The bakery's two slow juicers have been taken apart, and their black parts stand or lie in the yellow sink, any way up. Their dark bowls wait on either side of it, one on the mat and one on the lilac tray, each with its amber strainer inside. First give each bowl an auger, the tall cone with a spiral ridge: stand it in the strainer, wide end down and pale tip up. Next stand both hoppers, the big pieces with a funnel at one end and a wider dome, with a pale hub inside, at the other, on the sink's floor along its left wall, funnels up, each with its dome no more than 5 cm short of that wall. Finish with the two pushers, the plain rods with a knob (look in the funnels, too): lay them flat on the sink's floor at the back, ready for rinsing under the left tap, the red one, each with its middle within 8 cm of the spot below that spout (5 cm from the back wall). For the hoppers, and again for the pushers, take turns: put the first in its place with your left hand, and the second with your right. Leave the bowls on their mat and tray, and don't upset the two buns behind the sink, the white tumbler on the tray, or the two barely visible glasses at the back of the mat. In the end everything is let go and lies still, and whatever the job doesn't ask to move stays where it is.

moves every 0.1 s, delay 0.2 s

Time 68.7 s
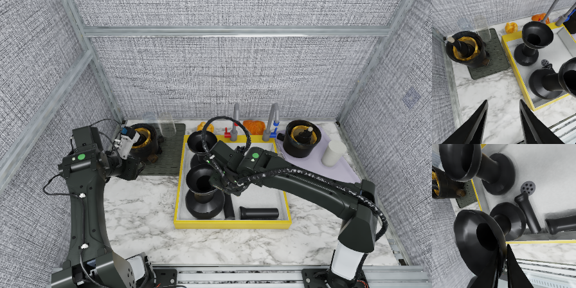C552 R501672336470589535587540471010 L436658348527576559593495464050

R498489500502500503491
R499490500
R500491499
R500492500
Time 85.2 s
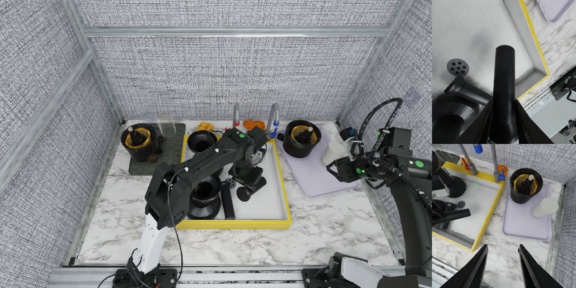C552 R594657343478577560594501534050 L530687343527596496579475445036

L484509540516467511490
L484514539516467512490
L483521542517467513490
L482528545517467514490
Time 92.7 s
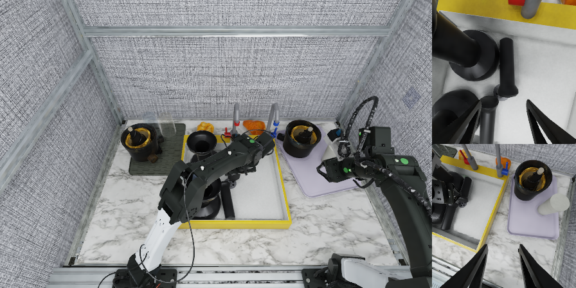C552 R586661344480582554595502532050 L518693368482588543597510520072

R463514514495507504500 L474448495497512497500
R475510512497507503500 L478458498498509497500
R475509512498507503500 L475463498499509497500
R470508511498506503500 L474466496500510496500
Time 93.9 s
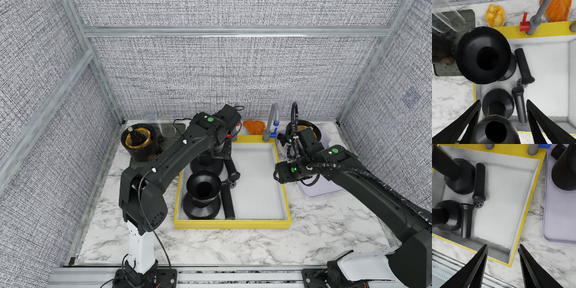C552 R555677346477590537596514526050 L495669367496591542600507495072

R456505504501505507500 L471478488506512493500
R464503505501505506500 L477477492506509494500
R465504503502506507500 L478476491507510493500
R464504500502506508500 L478479491508512493500
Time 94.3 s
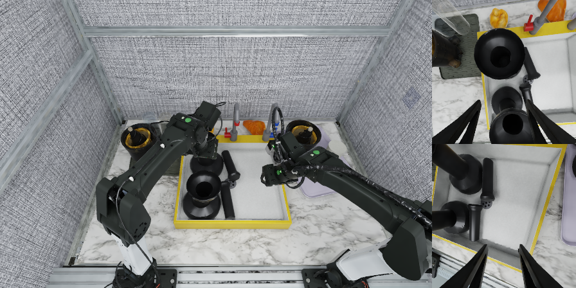C552 R544681345475591534596517523050 L484665364502590544599504488072

R457508496502506509500 L472484485507513493500
R467509497501505507500 L479482490507510493500
R471513491500506507500 L481480490509511492500
R471513486501506509500 L480482489509513492500
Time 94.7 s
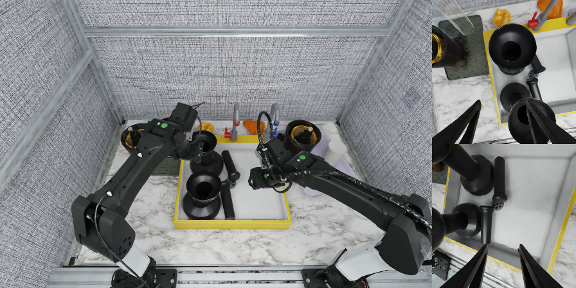C552 R533683343470589534595524521050 L473663361508589545598501481072

R467515480501506510500 L473485484508514492500
R469514478501504511500 L468482484511513493500
R473510481502504512500 L471481484513514493500
R477508483503504512500 L474482485513515493500
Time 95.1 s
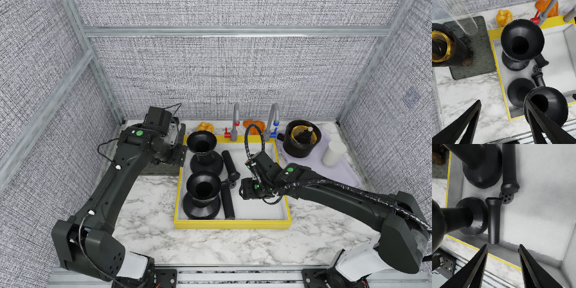C552 R525690336467589532594529518050 L462661356515587547597497475072

R483510486503503509500 L475483487513514494500
R487511492502503506500 L478485489513513496500
R491511497502503503500 L482487489511512497500
R493507500502502502500 L493487493510511497500
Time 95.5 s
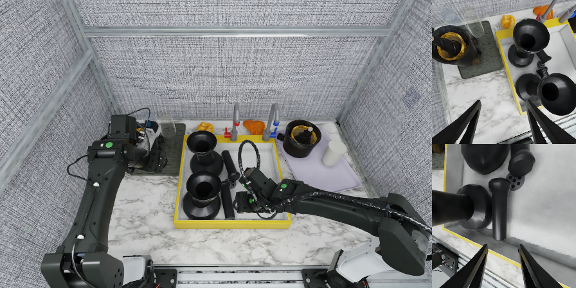C552 R520697328463588530593534516050 L448659351522582552595494469072

R494505501 L496488495508508498500
R495503502 L497491494506506498500
R496502502 L494492494506503499500
R496502502 L494492494505502499500
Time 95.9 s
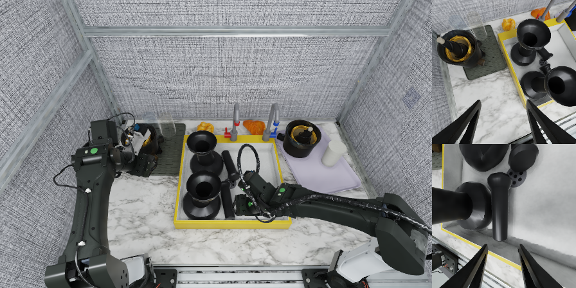C552 R520699327462587531592535515050 L442658350525579555593496464072

R497502501 L497492495505502499500
R498501501 L498491496505502498500
L498492496505501498500
L498492496504501498500
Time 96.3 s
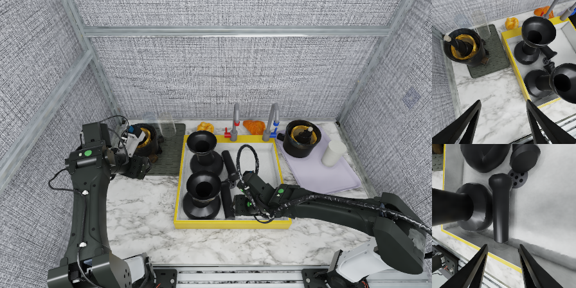C552 R519700328461587532592536515050 L438659348523579556594498465072

L499491496504501499500
L502490497505502498500
L504490498505502498500
L506490498504502498500
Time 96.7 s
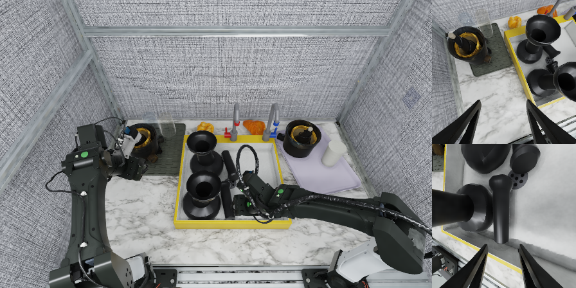C552 R518700328461586533592536515050 L435659348522579557594498466072

L507490499504502498500
L507491499504502497500
L507491499504502497500
L506492499504502498500
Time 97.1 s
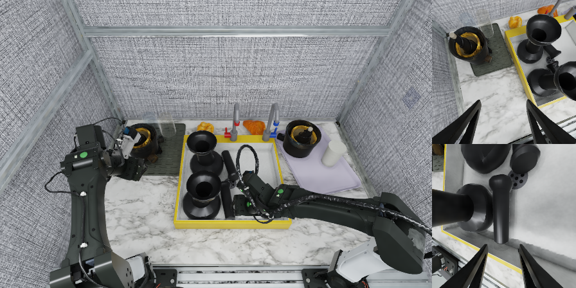C552 R518700328461586533592536515050 L435659348522579557594499466072

L504494499503502498500
L502497500
hold
hold
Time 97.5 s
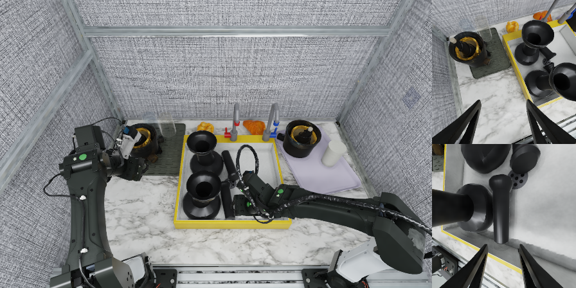C552 R518700328461586533592536515050 L436657347524577559593498464072

hold
hold
hold
hold
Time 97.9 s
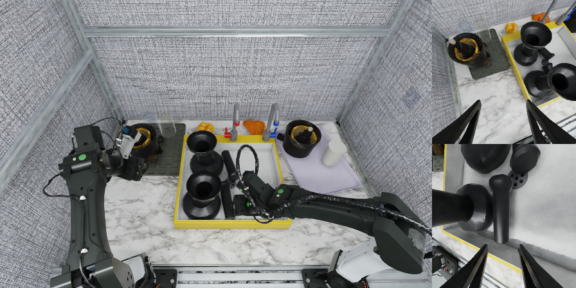C552 R518700328461586533592536515050 L437656347525576560593498464072

R493505505502501499500
R486511510504501499500
R479519513505501499500
R473520517505501502500
R477508516505501504500
R480504516504501505500
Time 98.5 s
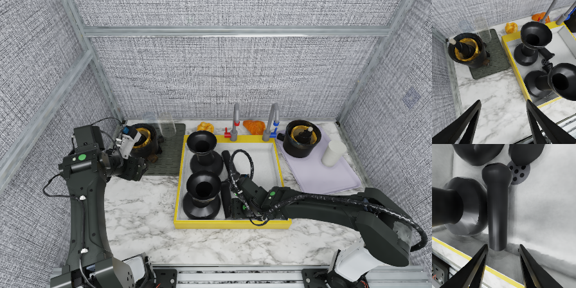C552 R516707328466588532594531515050 L436656347525576560593498464072

R487506514503501502500
R490509512
R494510510501501500500
R496504508
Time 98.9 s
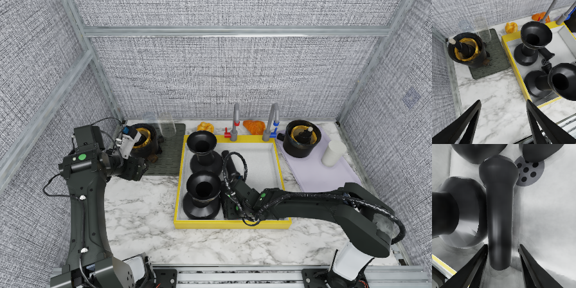C552 R512712331465588533593532516050 L436657347525576559593498464072

R496498508
R496497507
R497497506
R497497506502501501460
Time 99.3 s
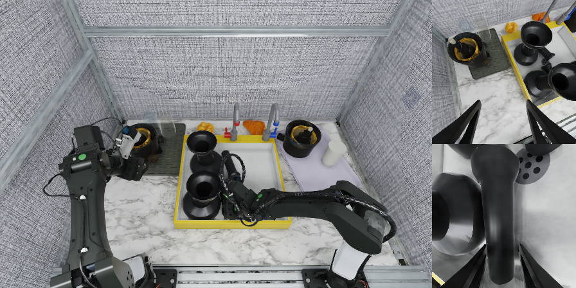C552 R511715331465588533594531516050 L436657347525576559593497464072

R497497506502501501460
R497497506501501501461
R498497505501501501461
R499497504501501501461
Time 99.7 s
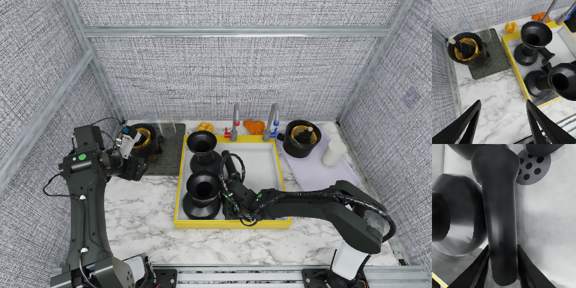C552 R511715331465588533594531516040 L436657347525576559593497464072

R502494501500501499490
R505491499499500498490
R502482501500500499490
R500474502501500501490
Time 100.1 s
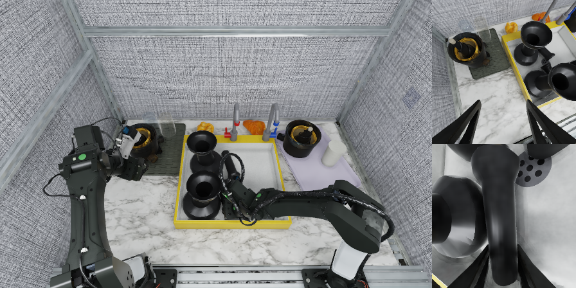C552 R510715332466588533594531516040 L436657347525576559593497464072

R500476502
R501480501
R503485499
R503489499
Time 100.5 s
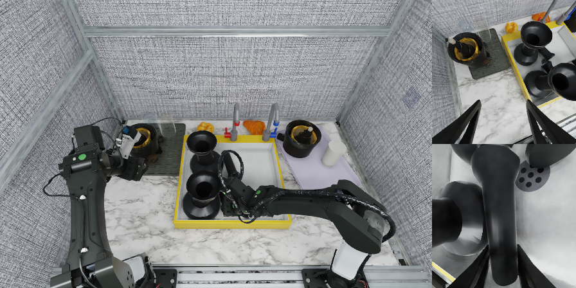C552 R509711333466588533594531515040 L436657347525576559593497464072

R503488499
R502488499
R501489500
R501493500
